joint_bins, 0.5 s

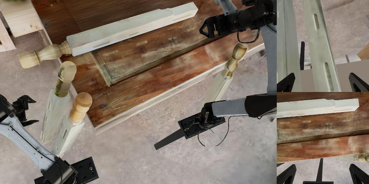R joints -12 76 97 -84 -7 -10, 272 -336 311, 48 2 -88, 0 -100 -2, 95. L joints 26 166 100 -42 34 -48, 369 375 -217, 1 -61 -79, 98 -14 12, 95. Camera -47 214 896, 28 -30 -91, -39 -90 18

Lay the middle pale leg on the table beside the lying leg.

128 128 128 128 128 128 255 127 166 149 148 142 99 255
